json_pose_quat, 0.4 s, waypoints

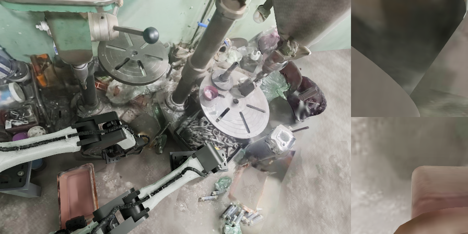R -150 110 59, 34 5 -94, 92 19 34, 4. L 138 22 44, 10 46 -88, -97 -15 -19, 7. Camera -127 -9 1100, 38 -30 -88, -12 -95 27
{"right": {"position": [-0.150, 0.110, 0.059], "rotation": [0.118, 0.622, 0.764, 0.126], "gripper": 0.004}, "left": {"position": [0.138, 0.022, 0.044], "rotation": [0.218, -0.749, 0.616, 0.111], "gripper": 0.007}}

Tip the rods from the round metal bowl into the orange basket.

{"right": {"position": [-0.139, 0.117, 0.061], "gripper": 0.000}, "left": {"position": [0.156, 0.009, 0.130], "rotation": [0.252, -0.785, 0.555, 0.108], "gripper": 0.000}}
